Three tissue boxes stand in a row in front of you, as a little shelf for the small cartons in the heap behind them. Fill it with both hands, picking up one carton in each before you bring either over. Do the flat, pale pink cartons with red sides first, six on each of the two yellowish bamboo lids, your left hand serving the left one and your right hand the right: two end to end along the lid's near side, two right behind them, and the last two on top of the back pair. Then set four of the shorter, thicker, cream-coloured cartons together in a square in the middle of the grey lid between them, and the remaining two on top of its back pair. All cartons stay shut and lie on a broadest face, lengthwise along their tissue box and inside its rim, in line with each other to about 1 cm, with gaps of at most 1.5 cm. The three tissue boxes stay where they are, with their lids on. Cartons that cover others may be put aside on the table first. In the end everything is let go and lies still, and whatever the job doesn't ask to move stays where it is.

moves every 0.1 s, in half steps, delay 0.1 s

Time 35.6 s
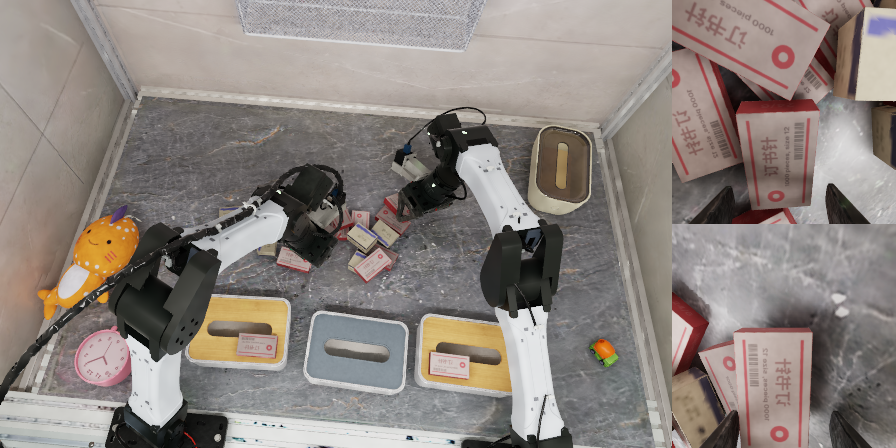C563 R547727368463593493580536548052 L498726348523596515577491437052

R498486500
R500486500
R502486502
R502488502502500500470 L500498500500500500470
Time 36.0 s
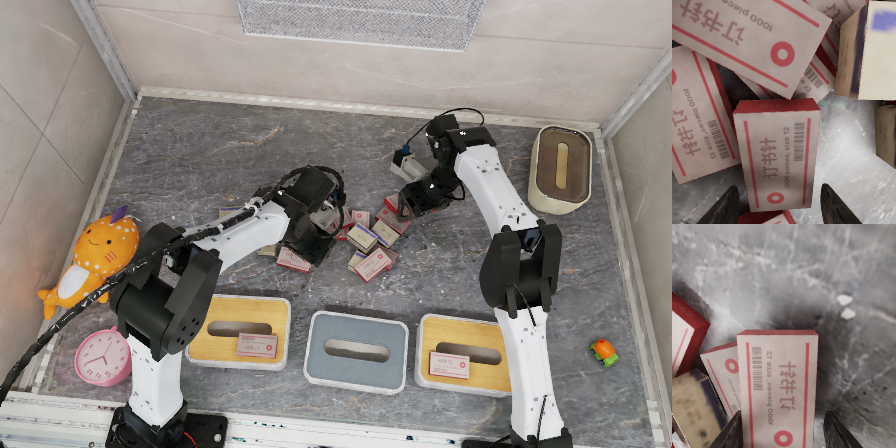C563 R546727368463593492580536548051 L498726348523596515577492437052

R502488502502500500470 L500498500500500500470
R502490502502500500484 L500498500500500500484
R502492502502500500484 L500498500500500500485
R502494502502500500484 L500498500500500500485
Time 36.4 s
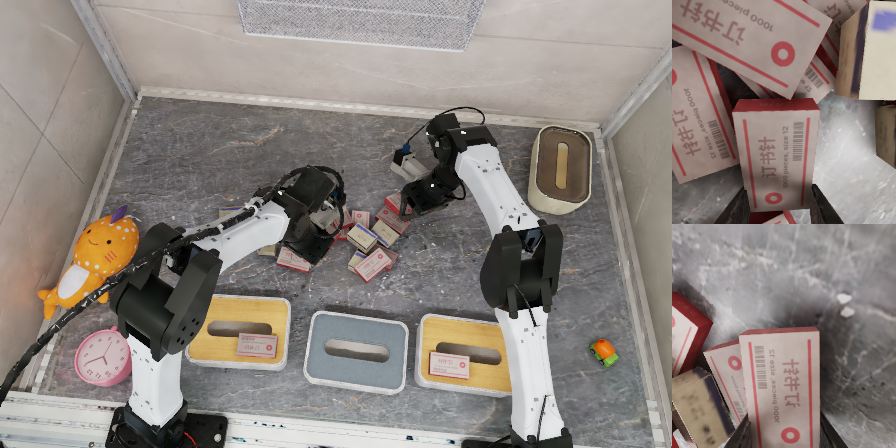C563 R546726368463593493580535548038 L498726348523596515577492437038

hold
R502482500 L491484487494500503490
R500468500 L481470472487500507490
R503438494504496502490 L478426466485508510490
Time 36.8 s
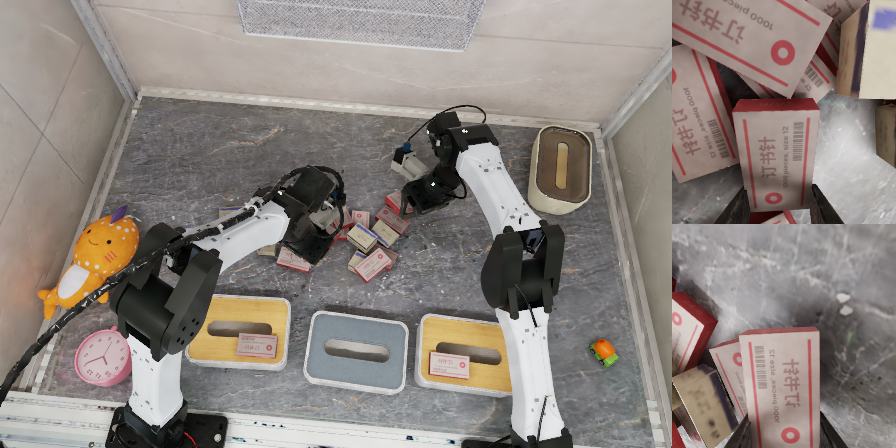C563 R546723367464593493580535548038 L497726347521597513577492437038

R505420489510492501490 L479382470487514509490
R513416466514474495490 L459360470497556510490
R519410454521454490490 L432356463503594514490
R530434426523440486490 L396392432503626524490
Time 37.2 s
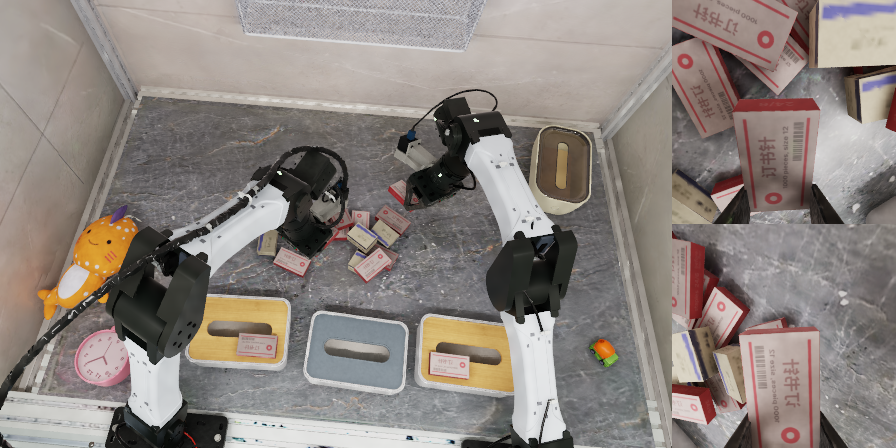C563 R548708365465594498577530557038 L494711344517598507564494424038

R534464404524432483490 L372428413501642532490
R541492377526422483490 L373454405501632532490
R545502377533414488490 L381466406501616530490
R547504376538410494490 L421476438502578518490
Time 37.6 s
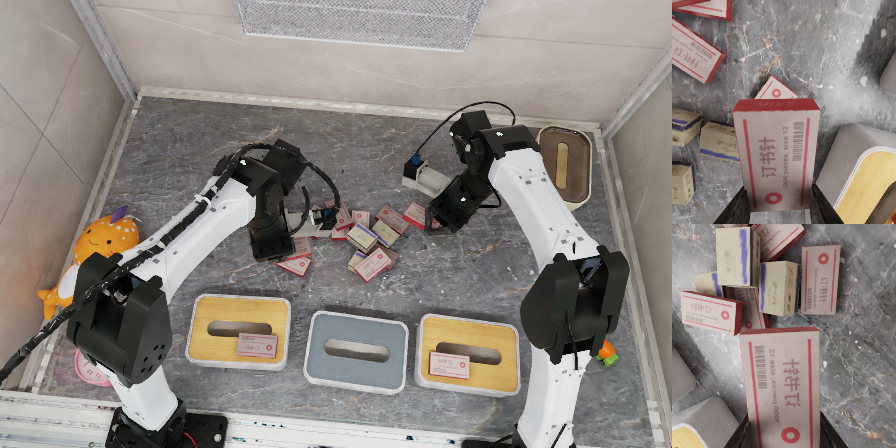C563 R555702342473596494555520581038 L476702333505600501509501400038

R550502380540410498490 L454482467501548510490
R544500401536424502490 L478490486500524504490
R538500424530438503490 L487494489498512502490
R523504467522460502490 L487494489498506500490
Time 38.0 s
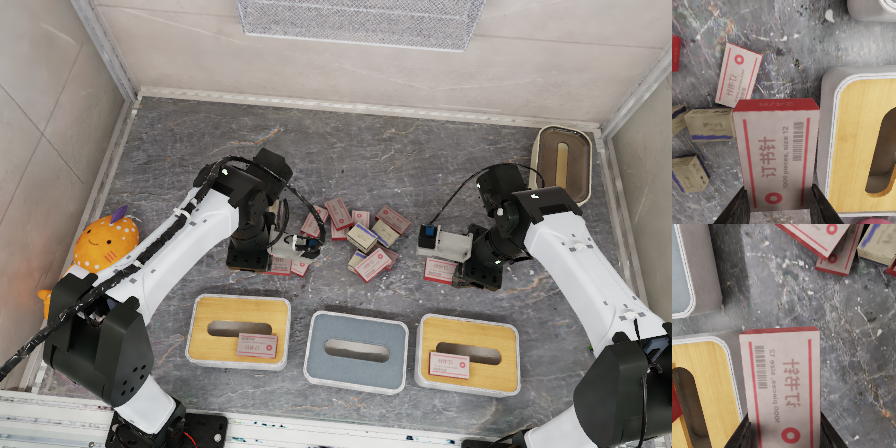C563 R562699320474597501522505597038 L472700330501600502491502400038

R509514493510474501490 L489494489
R501518510504484502490 L491494489
R501520510500492502490 L495492492
R501522508 L497492494
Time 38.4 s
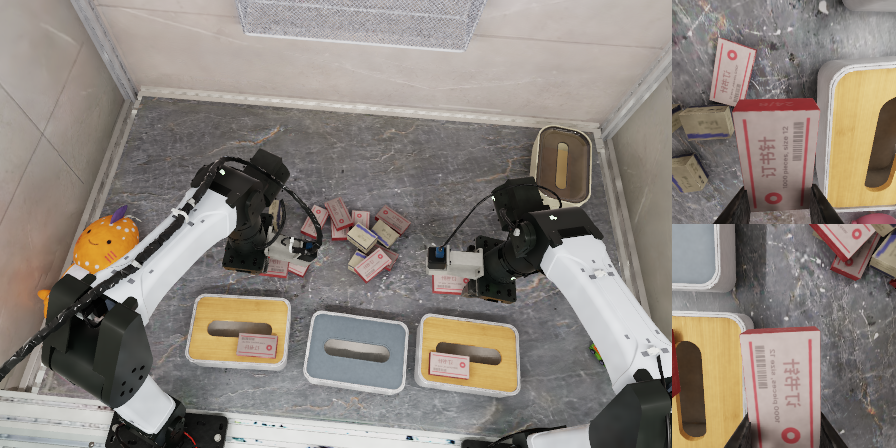C563 R563698319473596505512498599038 L471700329501600501489501401038

R502522504 L500496498
R500520502
R498516500
R496510500
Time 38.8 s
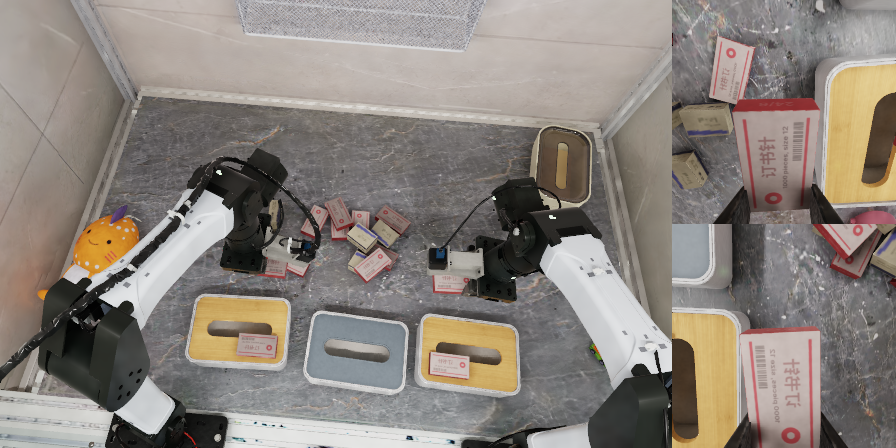C563 R564700319474596504511499599038 L470699329501600501489501401038

R498504500
R498500498
hold
hold
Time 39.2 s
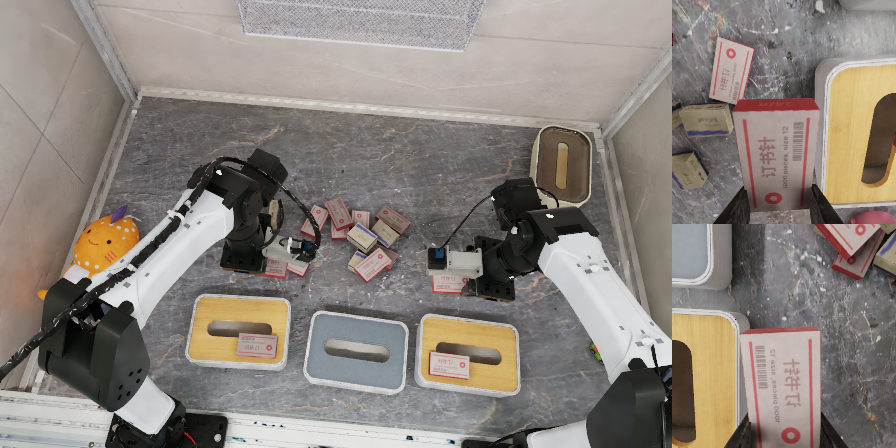C563 R563701319473596503511499599038 L471699329501600501489501401038

hold
hold
R508500483 L488496481
R517500468 L474490463
R531496436500504498490 L448488431498498500490
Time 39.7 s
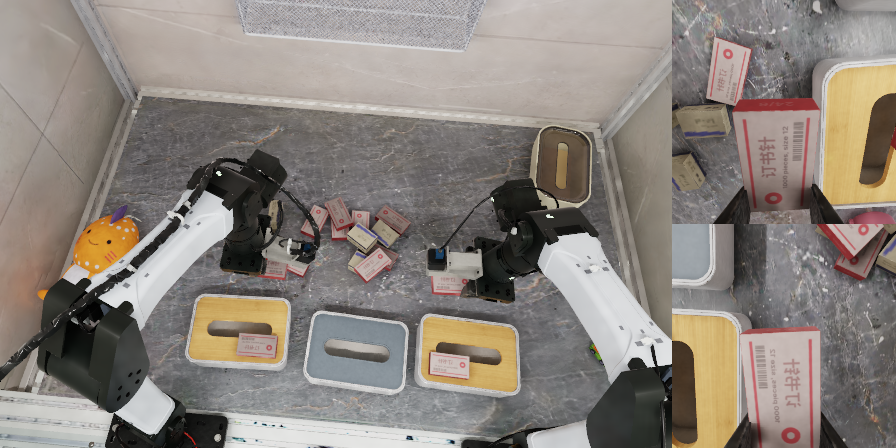C563 R564702317473596501511502599038 L469700327501600500489500401038

R541484413504506498490 L434484410496498500490
R549476392506506497490 L420492390492496503490
R556480381504508498490 L415498380488496505490
R556496381500506496490 L426516393487496507490
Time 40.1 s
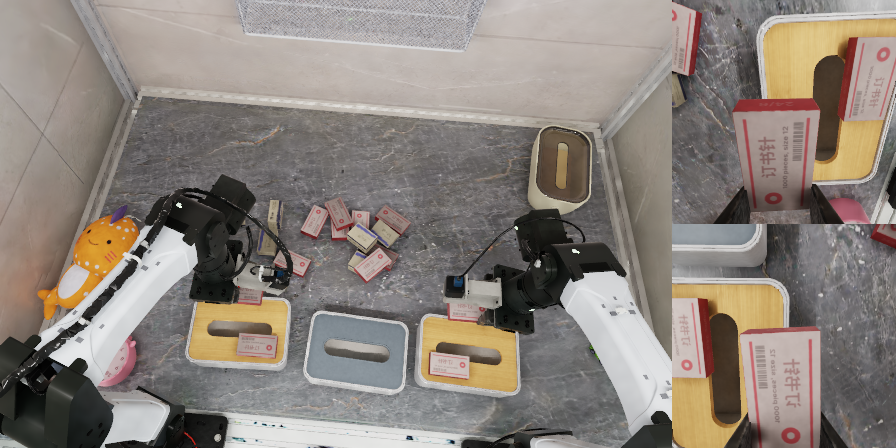C563 R572701302473596505517500599038 L457698311501600499493499400038

R552508382498504496490 L438530408487498507490
R538522405496502496490 L457544436488500505490
R528532425 L467548457492502505490
R517538452 L482544480
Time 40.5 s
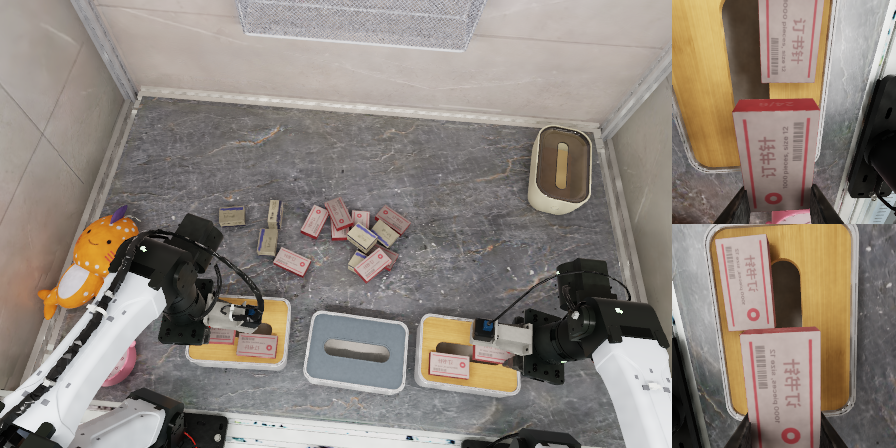C563 R579704287474596505522501597038 L448703297499600492497492400038

R513540470 L494542497
R509534487502496496490 L499532508
R508530501506496495490 L501524512
R505520508508498495490 L503514514
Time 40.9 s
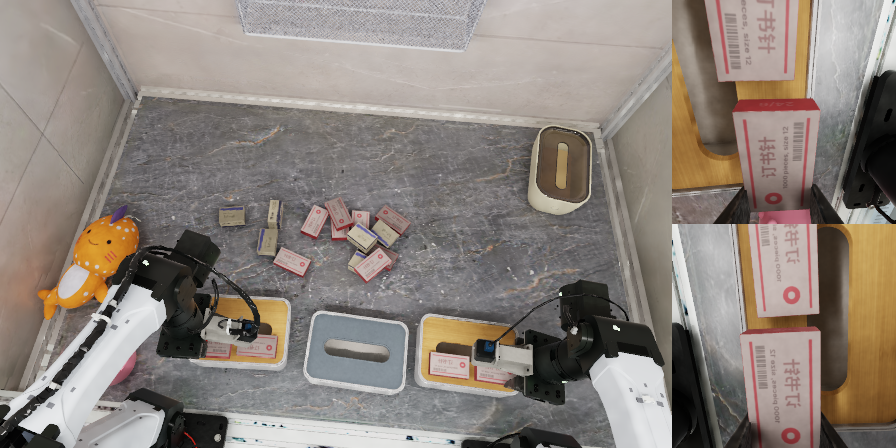C563 R580711282473596501521505598038 L447709296498600491496491400038

R505514510508498495490 L503512510
R505508508508500495490 L503508508
R503504506506500495490 L501506506
R502500504 L500504504
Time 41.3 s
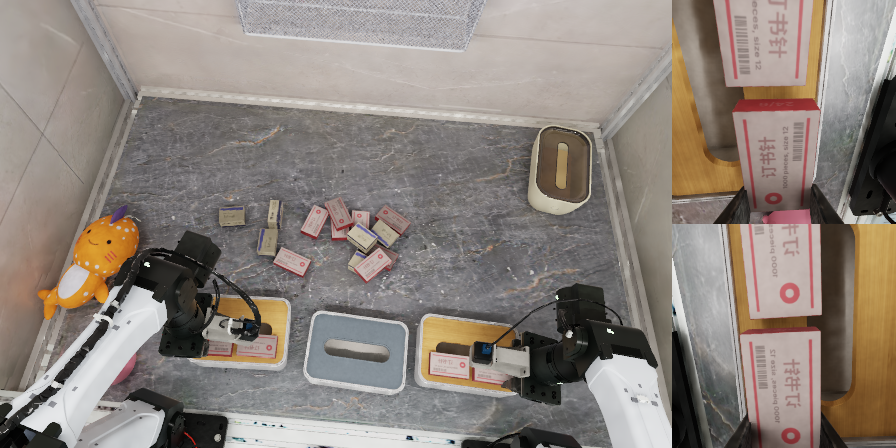C563 R580713282473596503521503598038 L447710297499600493496493400038

R502498504 L498504504
R502498502 L500504502
L498504502
L498504500498500502514
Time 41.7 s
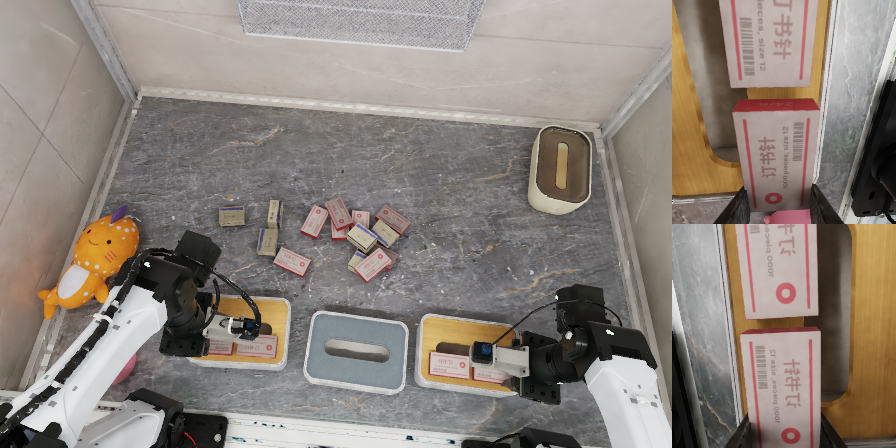C563 R580713283474596505521501598038 L448710297499600493496493400038

L498502500498500502510
R504502500500500498514 L498502500500500502507
R502502500500500498509
R502500500500500500506
